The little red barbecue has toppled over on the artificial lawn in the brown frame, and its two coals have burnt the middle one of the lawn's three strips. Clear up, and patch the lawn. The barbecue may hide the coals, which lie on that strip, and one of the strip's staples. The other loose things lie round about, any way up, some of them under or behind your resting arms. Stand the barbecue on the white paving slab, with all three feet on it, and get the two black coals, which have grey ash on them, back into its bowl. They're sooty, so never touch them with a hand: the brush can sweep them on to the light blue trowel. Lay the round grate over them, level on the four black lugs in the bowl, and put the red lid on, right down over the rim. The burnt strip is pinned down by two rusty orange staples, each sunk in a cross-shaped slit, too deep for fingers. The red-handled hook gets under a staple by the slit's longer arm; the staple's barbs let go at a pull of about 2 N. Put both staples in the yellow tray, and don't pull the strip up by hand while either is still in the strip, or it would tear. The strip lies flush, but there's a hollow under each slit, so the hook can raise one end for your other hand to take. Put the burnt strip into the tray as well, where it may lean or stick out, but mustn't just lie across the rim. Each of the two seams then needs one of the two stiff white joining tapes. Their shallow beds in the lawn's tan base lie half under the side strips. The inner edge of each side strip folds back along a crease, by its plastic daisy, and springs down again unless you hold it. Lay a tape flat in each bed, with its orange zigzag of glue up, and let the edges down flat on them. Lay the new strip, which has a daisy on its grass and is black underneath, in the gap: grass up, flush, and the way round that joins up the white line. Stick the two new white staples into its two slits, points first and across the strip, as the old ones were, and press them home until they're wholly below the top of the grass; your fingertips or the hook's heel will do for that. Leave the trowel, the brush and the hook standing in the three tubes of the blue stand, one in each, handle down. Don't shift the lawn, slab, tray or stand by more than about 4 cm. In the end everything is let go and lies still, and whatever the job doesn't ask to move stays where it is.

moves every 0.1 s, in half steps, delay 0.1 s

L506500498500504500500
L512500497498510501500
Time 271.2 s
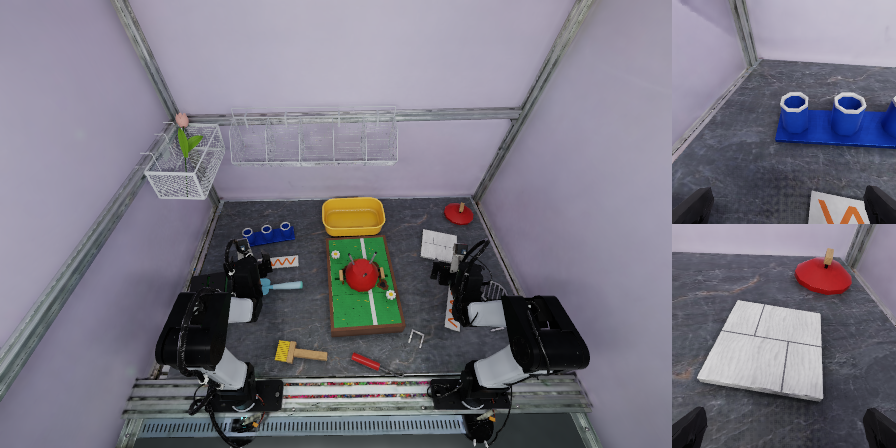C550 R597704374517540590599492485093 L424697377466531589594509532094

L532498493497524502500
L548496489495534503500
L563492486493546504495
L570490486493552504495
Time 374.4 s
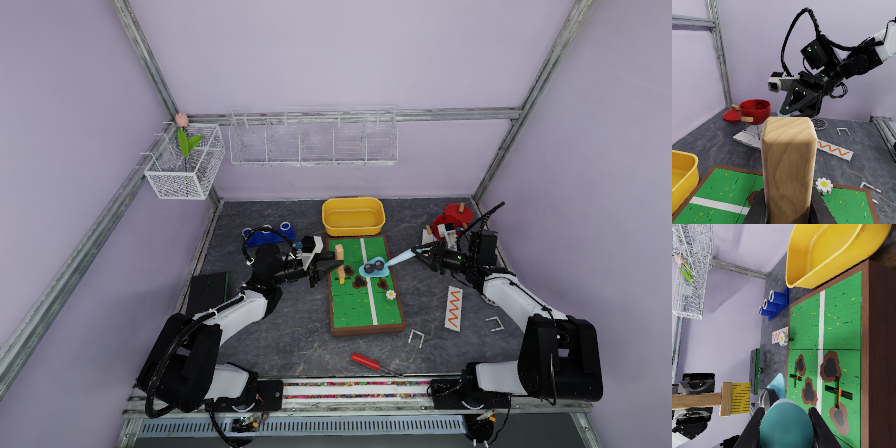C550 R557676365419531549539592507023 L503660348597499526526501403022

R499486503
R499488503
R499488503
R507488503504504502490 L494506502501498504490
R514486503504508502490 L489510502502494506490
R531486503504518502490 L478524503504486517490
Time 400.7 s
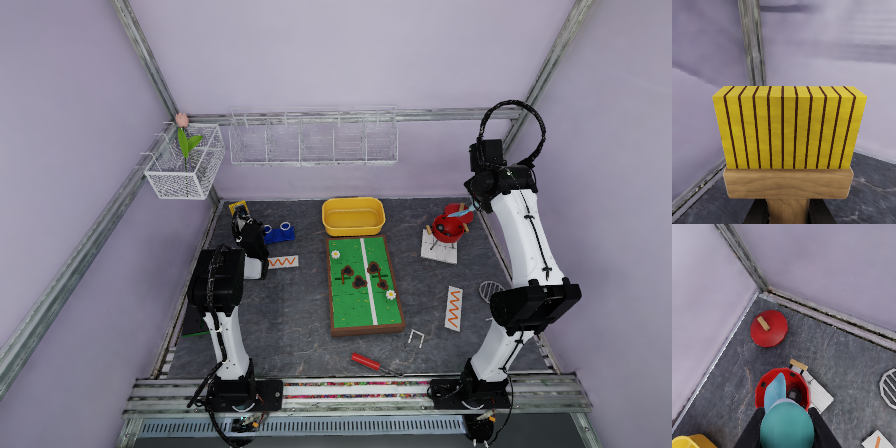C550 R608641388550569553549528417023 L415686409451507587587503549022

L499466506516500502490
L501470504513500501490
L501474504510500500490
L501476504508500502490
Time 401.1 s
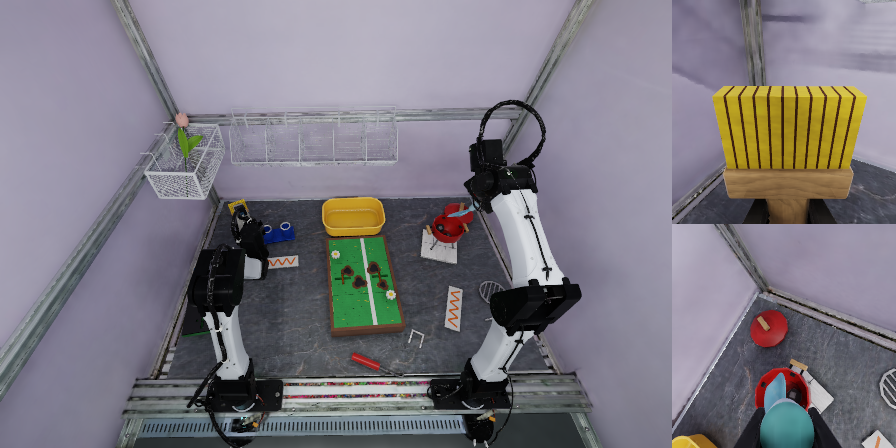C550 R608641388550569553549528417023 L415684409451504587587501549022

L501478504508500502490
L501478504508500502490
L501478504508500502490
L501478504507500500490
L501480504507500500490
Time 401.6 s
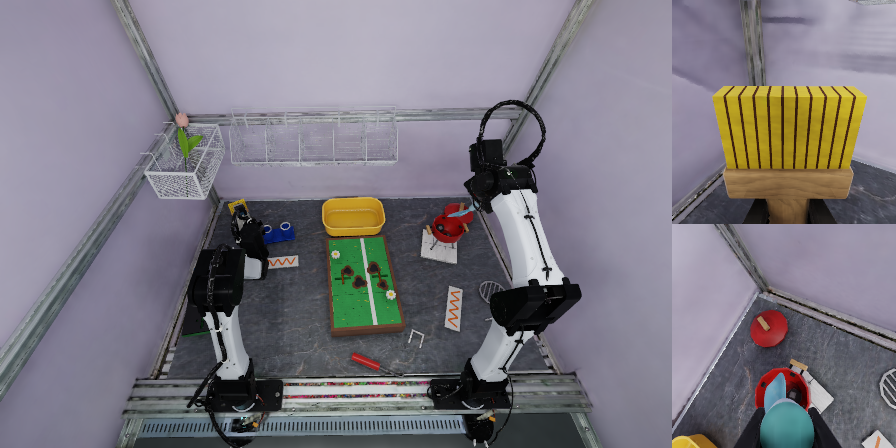C550 R608641388550569553549528417023 L415684410451503587587502549022

L501480504507500500490
L501480504507500500490
L501480504507500500490
L501480504507500500490
L501480504507500500490
L499482503507500500490
L500488500
L500494500
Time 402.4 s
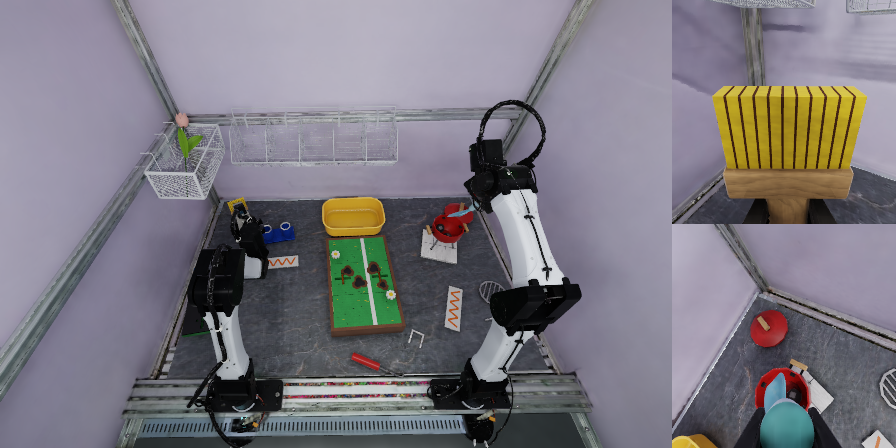C550 R608641388550569553549528417023 L415682410451501587587500549022

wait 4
L500504500
L500508500497500499490
L498514501
L498518501
L498524501496498498490
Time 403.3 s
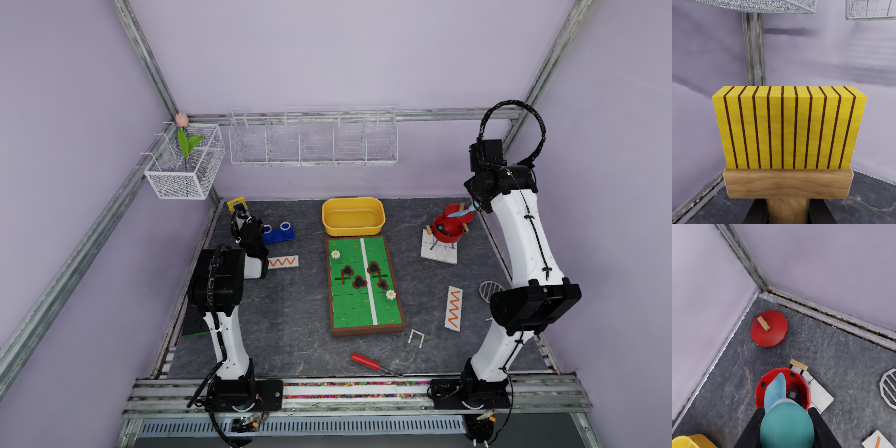C550 R608641388550569553549528417023 L415681410451500587587500549022

L498522501
L498520501496498498490
L498518501
L498518501
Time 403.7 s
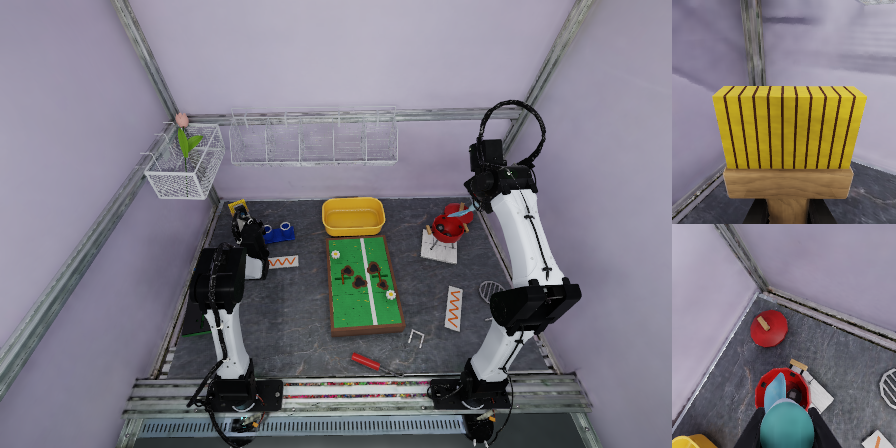C550 R608641388550569553549528417023 L415685410450502587587501550022

L498522501
L500526500
L500528500499500498490
L500532500
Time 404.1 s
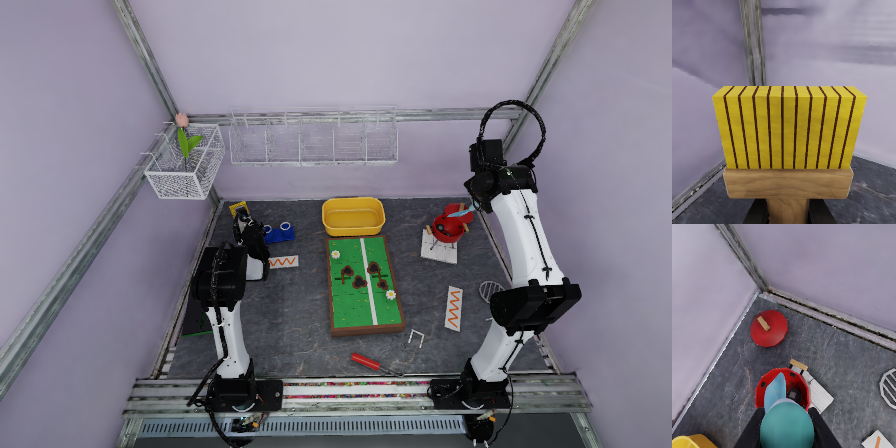C550 R608641388550569553549528417023 L414688411450503587587502550022

L500532500
L500528500
L500524500
L500518500
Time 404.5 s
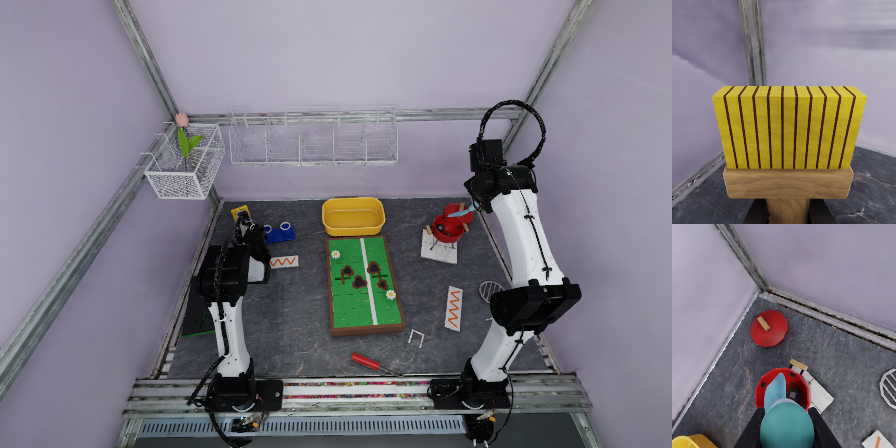C550 R608641388550569553549528417023 L414693411450504587587502550022

L500518500
L502520499
L502518499
L502516499
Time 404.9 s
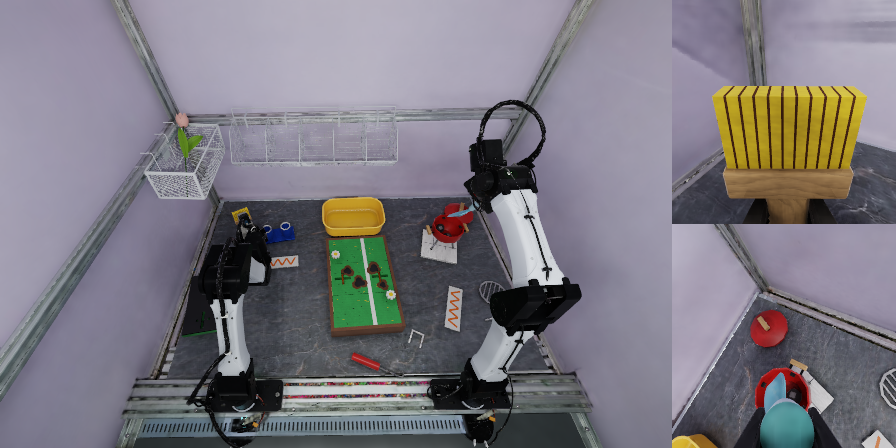C550 R608641388550569553549528417023 L414696411450504586587502550022

L503510501
L503508501
L503506501
L503504501
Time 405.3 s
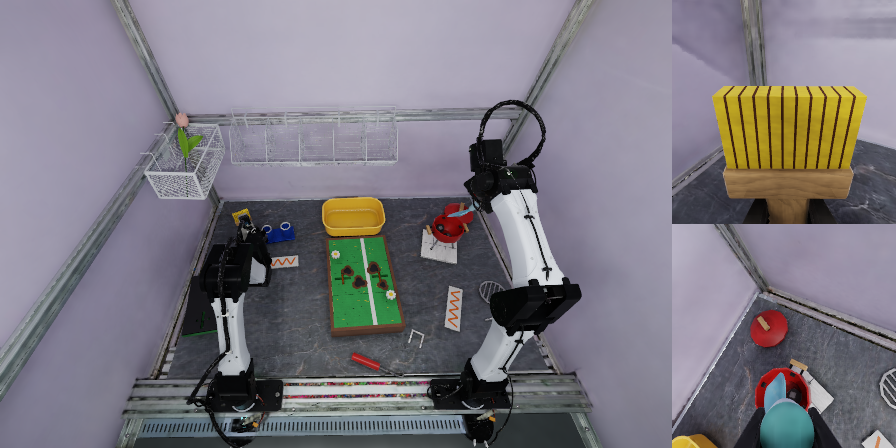C550 R608641388550569553549528417023 L414697411450504586587502550022

L503504501
L503504501
L503504501
L503504501
L503504501
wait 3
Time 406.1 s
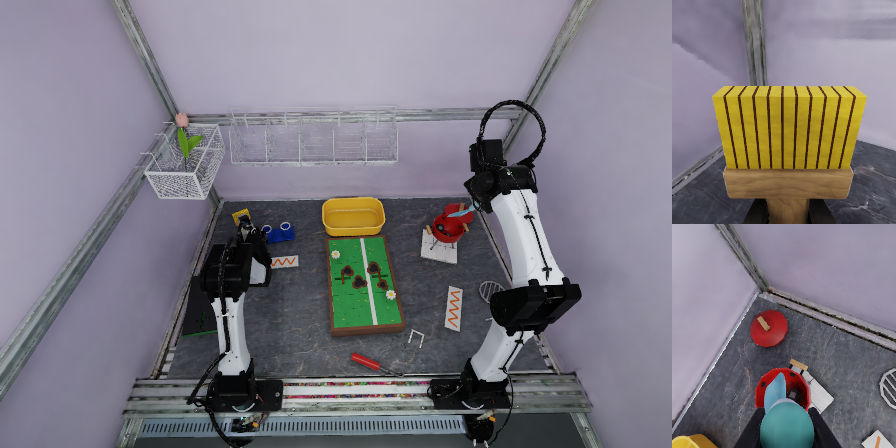C550 R608641388550569553549528417023 L414697411450503586586501550022

R491486511512498499490
R480472521523496499490
R458456524538492499490
R442436522550492500490
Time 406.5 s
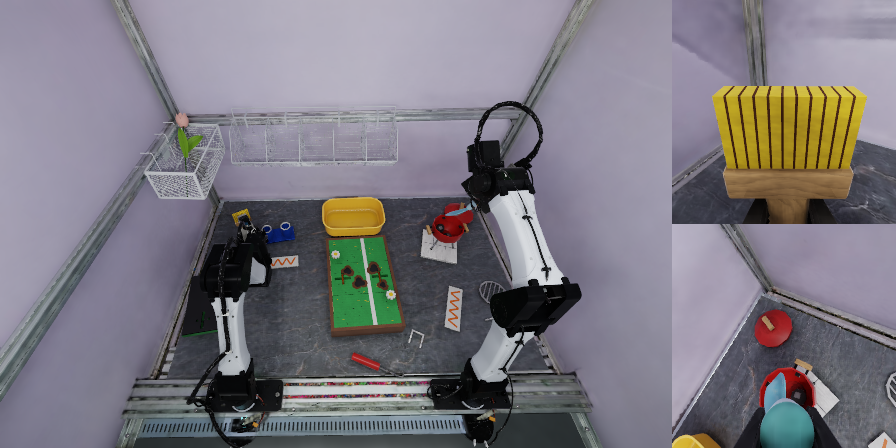C550 R605642390549567556550531419023 L414697410450503586586501550022

R432430514558490500490 L500500500497500499530
R429430509559490501490 L500500500497500499530
R426446502554490502490 L500500500497500499525
R423454501551490504490
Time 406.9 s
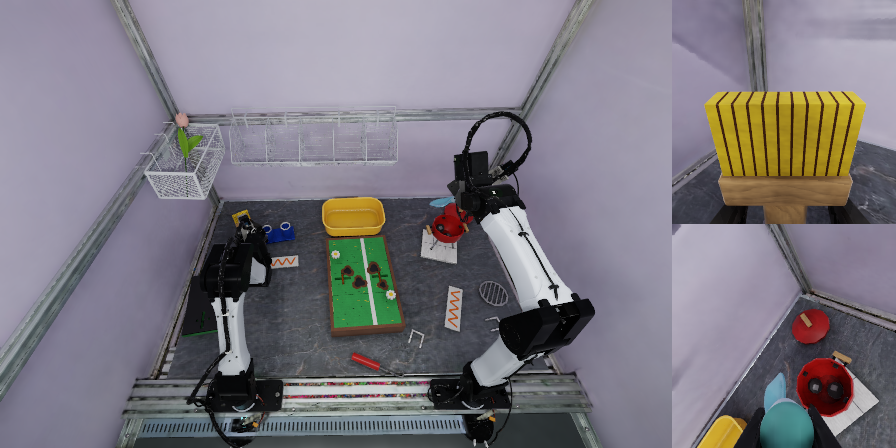C550 R593637390542554573557546432023 L414697411450503586586500550050

R446462503541494504490
R447468500539494505490
R443474495539492507490
R451478492533494506490
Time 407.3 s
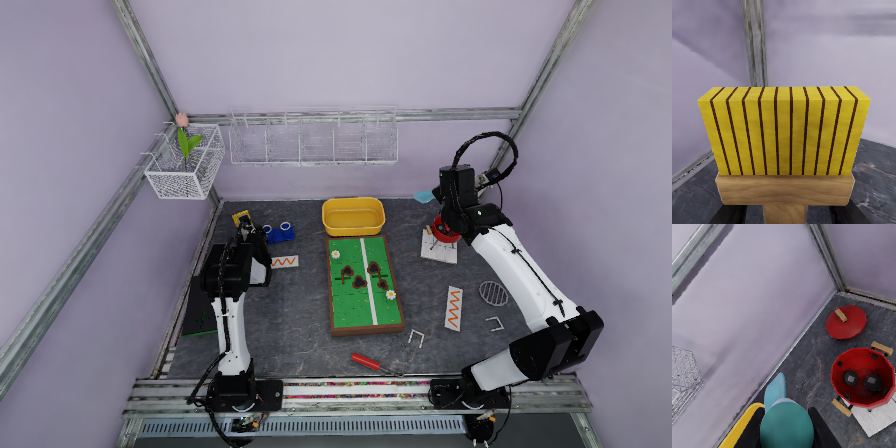C550 R581637389535542583561557445023 L414698411450505586586501550050

R441478492534492508490 L507494488
R440478490538492510490 L513492479
R453482491530494509490 L511490478
R447484490531492510490 L521486464
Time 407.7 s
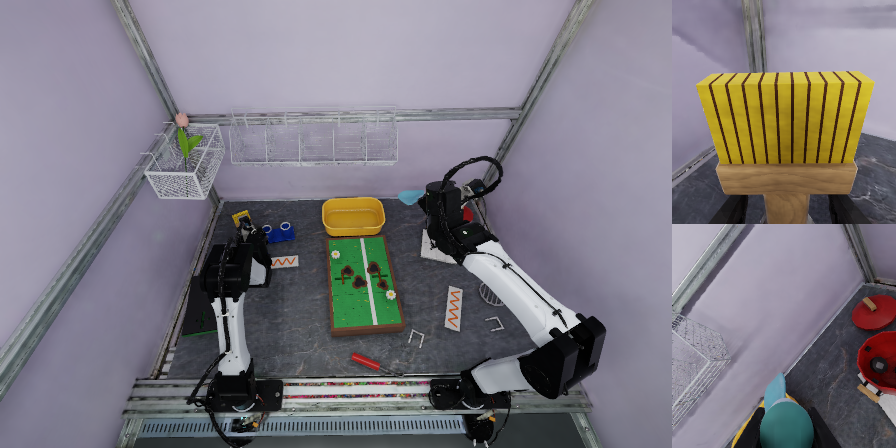C550 R570639386527533590564564457023 L414700409450507586586502550050

R446482491535492512490 L527478455507500500500
R433496483536488514490 L537474448504500495500
R426498483536486517490 L543468454502498489500
R431494487537488519490 L547462466495498479500
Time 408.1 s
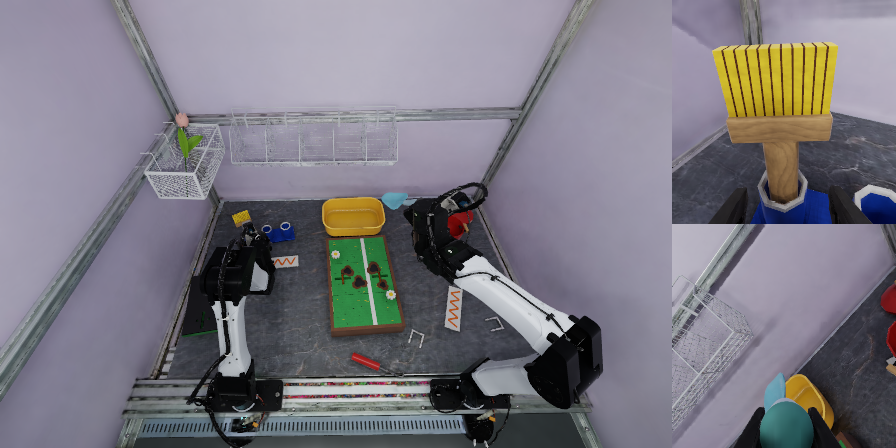C550 R559643384518524595564570469023 L419700403451509587587503549050

R436490488537488519490 L550470474486498473500
R439494488535490520490 L551486475477498470500
R439500488532490519490 L550504474469498468500
R438508491530490519490 L551514475463498467500
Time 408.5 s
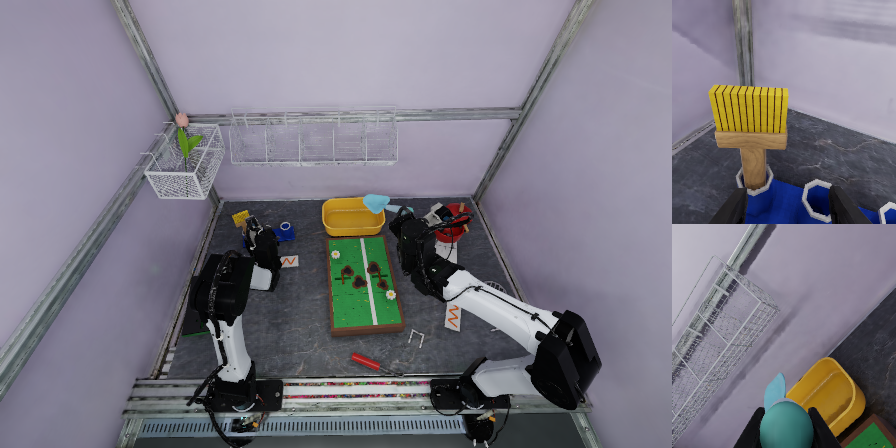C550 R548647380509513599560578485023 L428691401454517587588492547050

R439520493528488517490 L551514475462498465500
R441524492526488516490 L554512473462498465500
R443522490526490516490 L557512471461498464500
R443520490524490518490 L562512467458500463500
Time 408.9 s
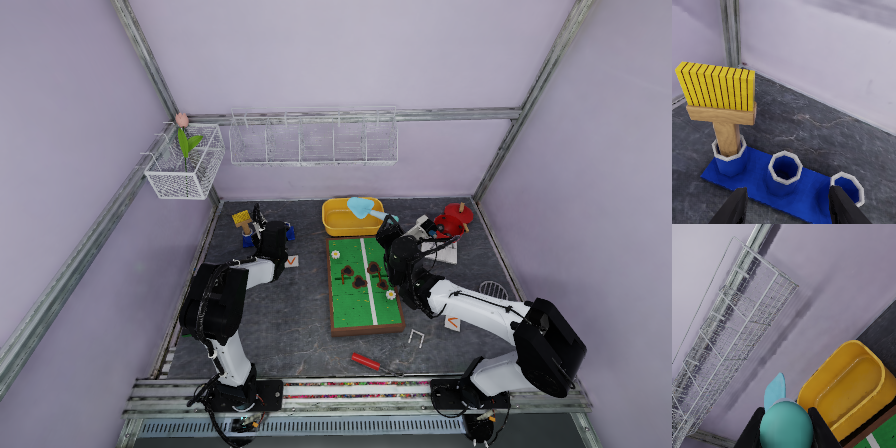C550 R537653378501503600555583497023 L437688399460536584586483548050

R444522489524490518490 L567510464457502462500
R447532490521490517490 L570506460456502460500
R447538490520488515490 L572504456455502458500
R450548490514490510490 L571504455455502458500
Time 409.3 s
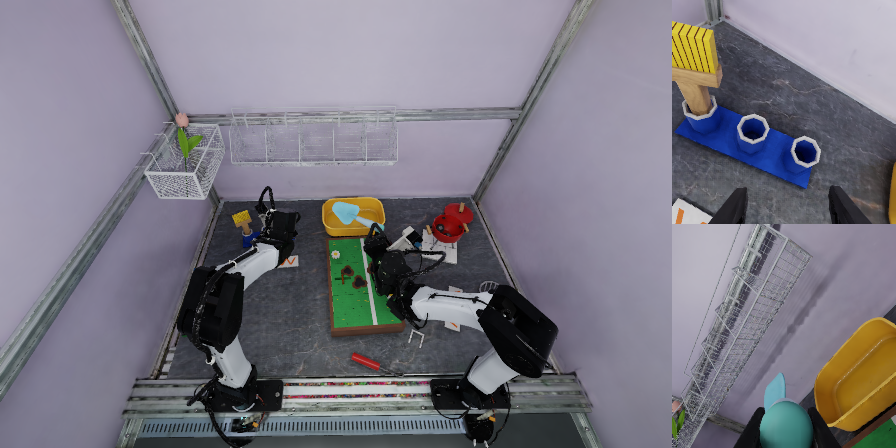C550 R528660377494495600549587507023 L448686398470556577583475550050

R453554491511490505490 L568504454456502460500
R465540495507492503490 L551516458463502470500
R471544496503494498490 L556522457460502469500
R472550497499494496490 L563526457456504467500
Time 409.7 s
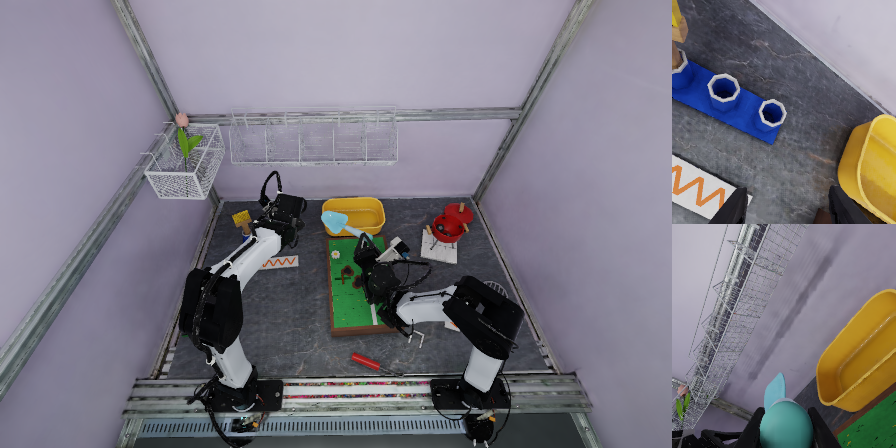C550 R521669375490492599547588512023 L458680395484570569578465553050

R474552498497496492490 L575518461454504464500
R477550499496496491490 L581514459454504461500
R486528500498498494490 L581516455451504460500
R491512501 L580518453449506460500
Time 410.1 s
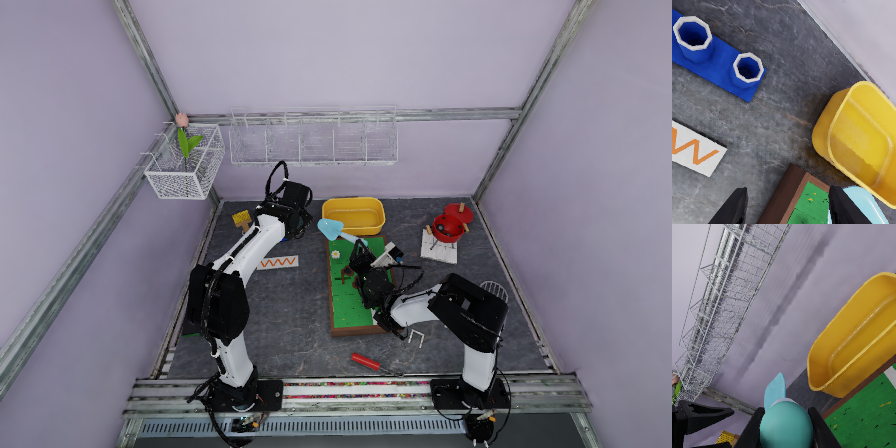C550 R518676375487495599549586511023 L469677393501581558571459557050

R494506502 L580518453449506460500
R494506502 L581516452449506460500
R494506502 L582514449449506460500
R494506502 L580512451451506460500
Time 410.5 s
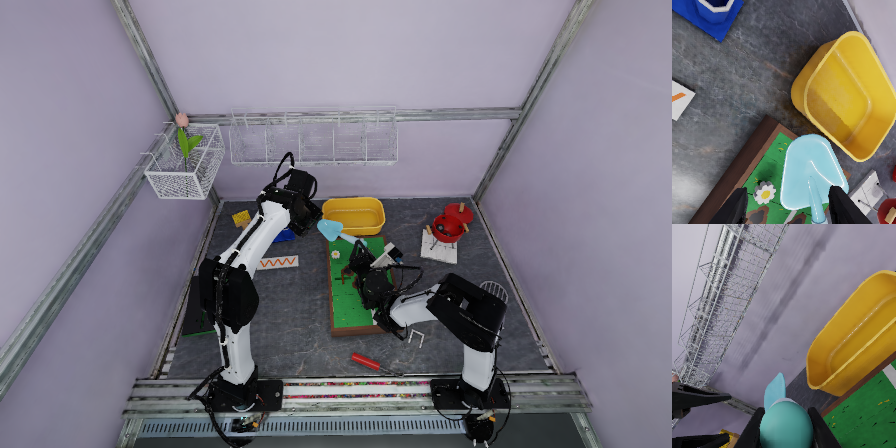C550 R517677375487495599549586511023 L481674390520588543564455562050

R494506502 L556518457459504472500
R496502501 L550518459463504477500
R497498502 L546518464467504479500
R498496501 L543516471470504481500
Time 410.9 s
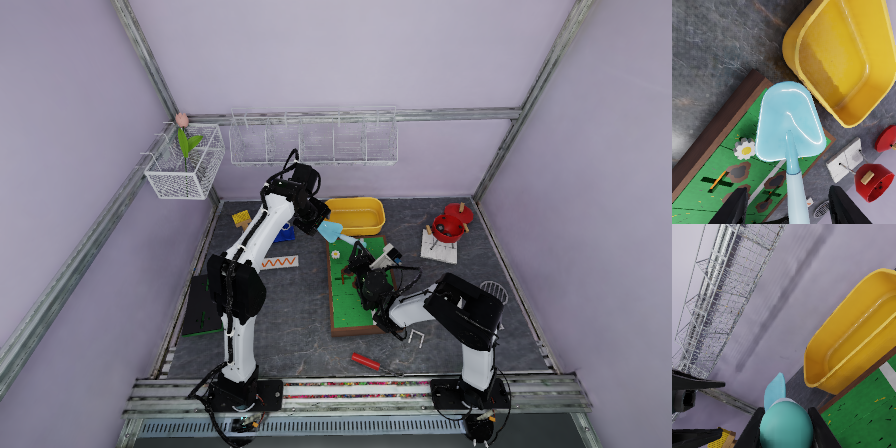C550 R517678375487495599550586511023 L489672387535589530557454568050

R498496501 L539516471472504483500
R498496501 L534516475475504485500
R498496501 L529518478477504487500
R498498501 L525520480479504490500
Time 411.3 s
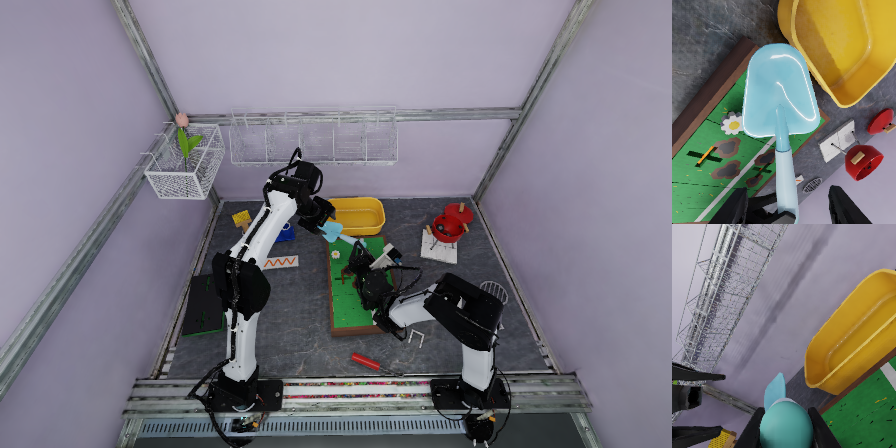C550 R517678375487495599550586511023 L494670385543587523554454571050

L525520483480504492500
R498496501 L525520483480502492500
R498498501 L524518482481502493500
L520520484483502492500
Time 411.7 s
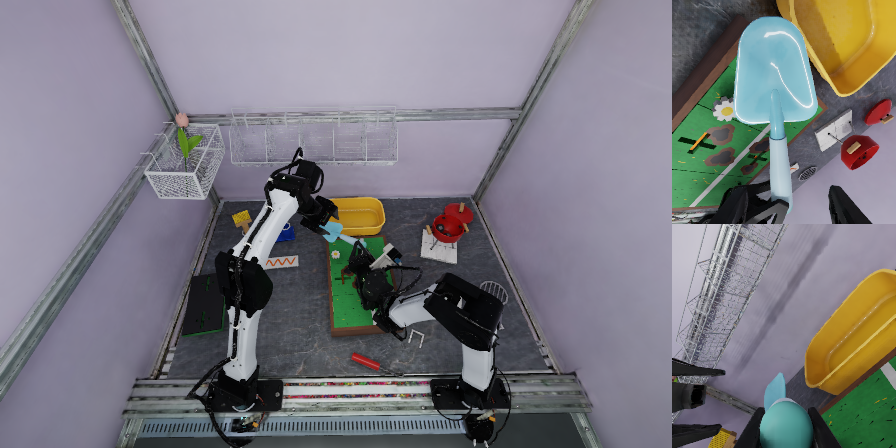C550 R517678375487495599550586511023 L497670384548586519552455573050

L519520485484504494500
R498498501 L514524488486504497500
L510524490487502499500
L508524490488502501500
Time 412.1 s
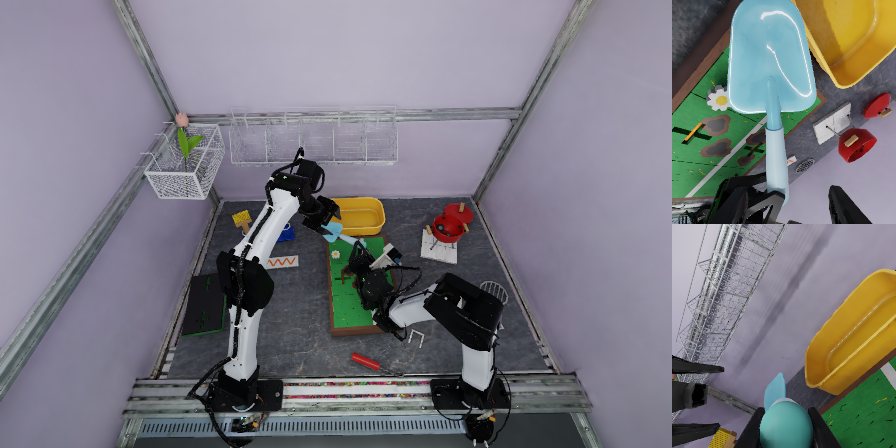C550 R517678375487495599550586511023 L499669383551585517551455573050

L508524490488502501500
L508524490488502501500
L506524491488502501500
L506524491489502502500
L506524491489502502500
L506524491491502501500
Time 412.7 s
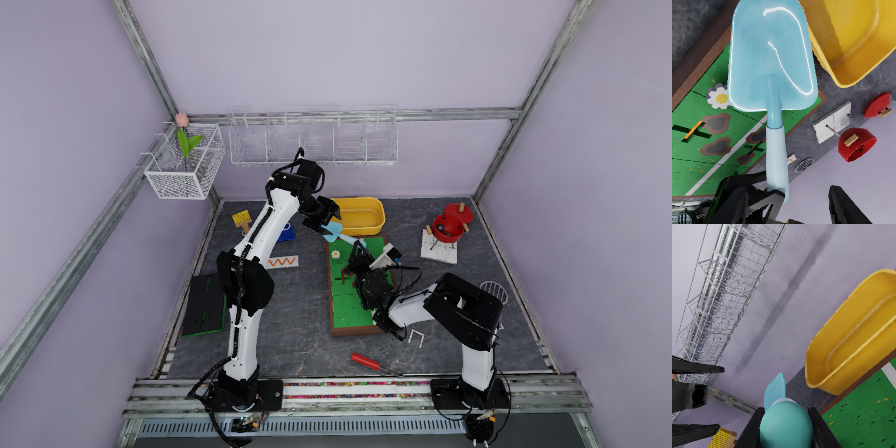C550 R517678375487495599550586511023 L499669383551585516550455574050

L506526491491502501500
L506526491491502501500
L506526491491502501500
L507524493491502501500
L507522493491502501500
L505522494491502501500
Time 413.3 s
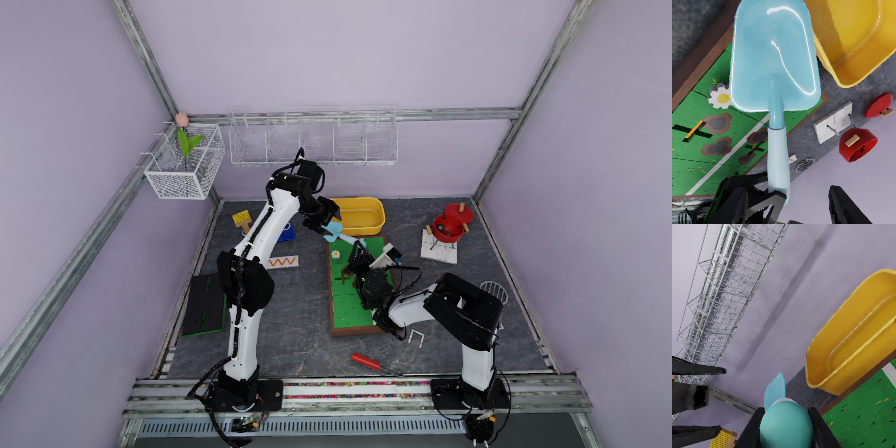C550 R517678375487495599550586511023 L499669383551585516550456574050

L504522495491502501500
L504522495491502501500
L504522495491502501500
L504520495491502501500
L503518493493502500500
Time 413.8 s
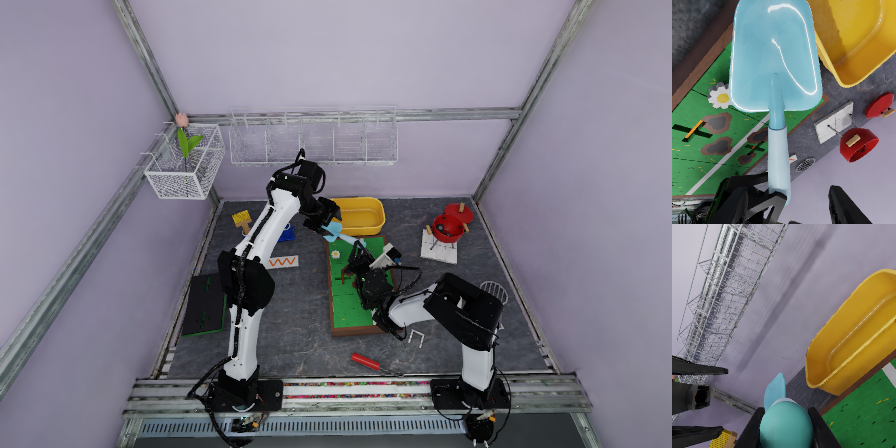C550 R517678375487495599550586511023 L499670383551585515551456574050

L503516493494502502500
L501510494
L501510494
L508520494
L515530497
L523546499
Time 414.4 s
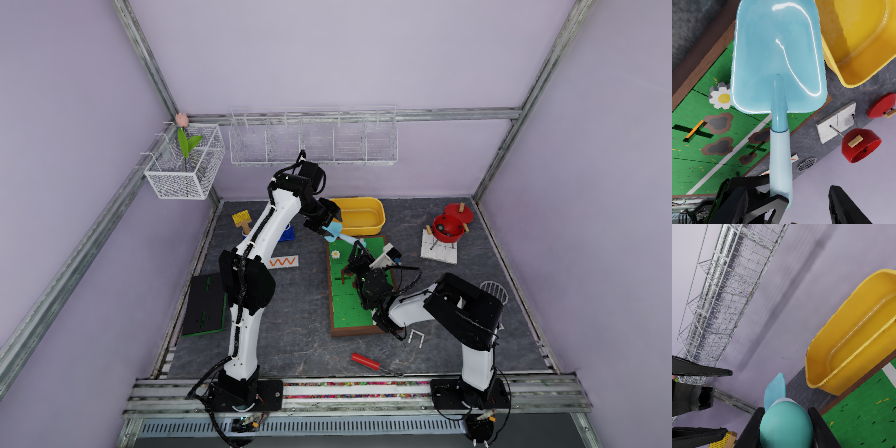C550 R517678375487495599550586511023 L500671383551585514551457575050

L528554503
L523546506
L521538510
L517534510
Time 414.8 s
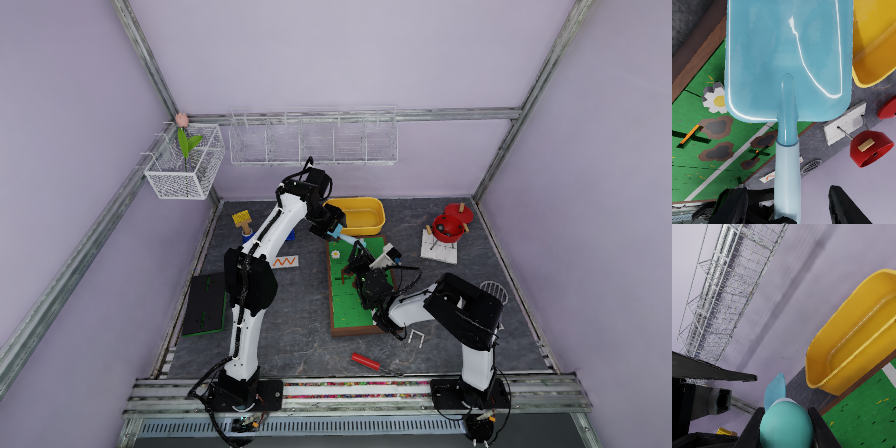C550 R517678375487495599550586511023 L504677382551585512552459575050

L511536509
L510536508
L510534508
L509536506
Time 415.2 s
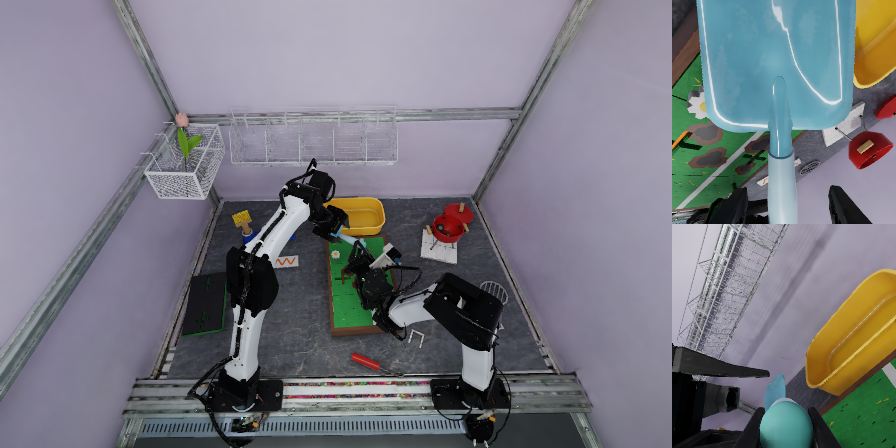C550 R517678375487495599550586511023 L506679383552585513551457574050

L508536504
L506536505
L504536507
L502532503
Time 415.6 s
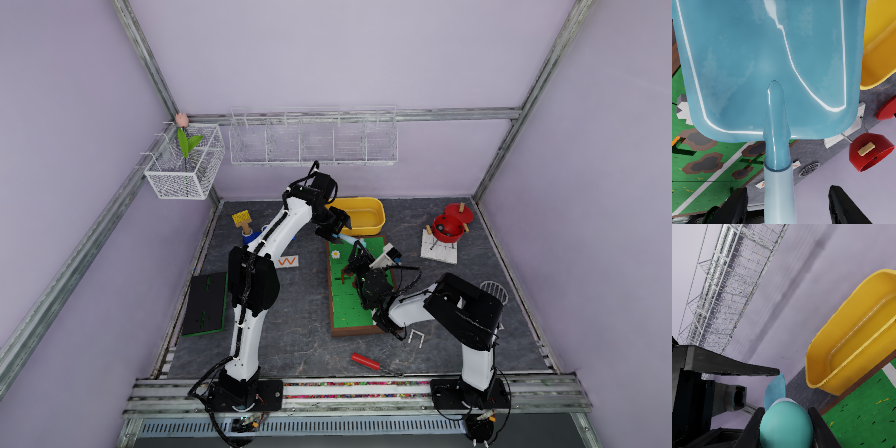C550 R517678375487495599550586511023 L507681383552584513551457574050

L501528502
L498524501
L498522501
L498524501
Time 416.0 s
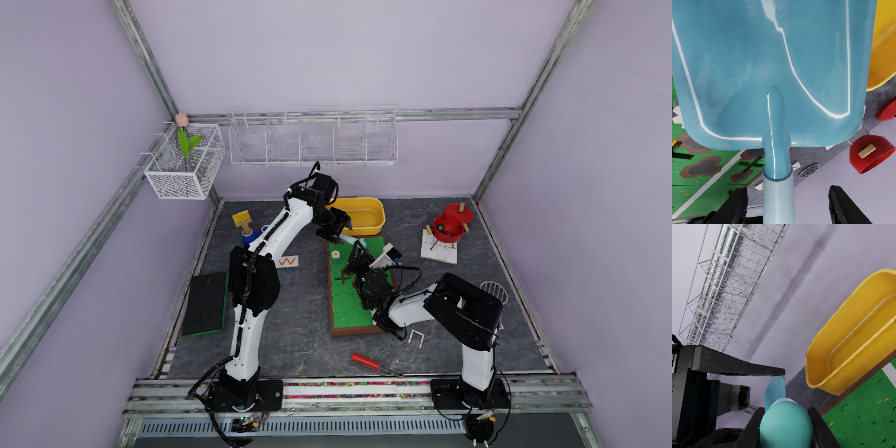C550 R517678375487495599550586511023 L508682383552584513551457574050

L498524501
L498524501
L497524499496500505500
L497524499
L497522499
L497522499
L497522499
L497522499
L497522499496500505500
L497522499496500505500
L497522499496500505500
L497520499497500507500
L497518499497500507500
L497516499
L497512499
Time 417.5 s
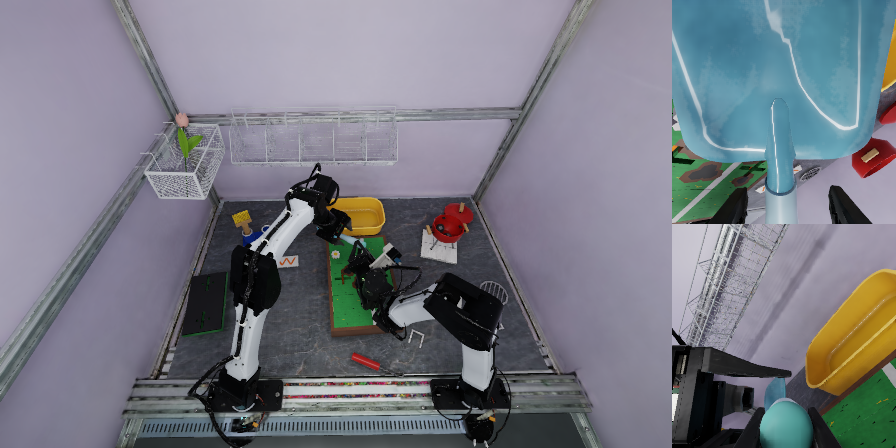C550 R517678375487495599550586511023 L508684384551585512552458575050

L497508499
L497506499
L497506499
L497506499
L497506499
L497506499
L497506499
L497506499
L497504499
hold
